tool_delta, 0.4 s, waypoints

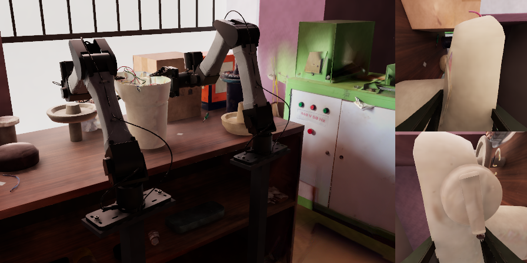R -159 285 1390, -86 2 -50, 2 100 0, 58. L -263 287 1347, 83 2 56, 2 -100 0, 62. Camera 488, 0 32 95, 100 0 0

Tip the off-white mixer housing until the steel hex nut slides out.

R500469500501498495460 L501531499499500505460
